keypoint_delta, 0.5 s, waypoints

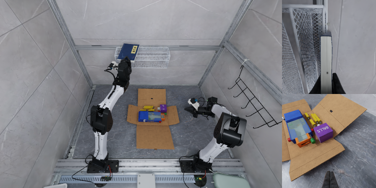R 364 775 488, -75 51 42, 51 3 86, 0. L -100 478 732, -1 -14 99, -2 -99 -14, 14. Camera 889, 1 77 64, 100 -1 0

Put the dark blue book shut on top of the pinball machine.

R500500500500500500500500500 L498472439499513502498486498
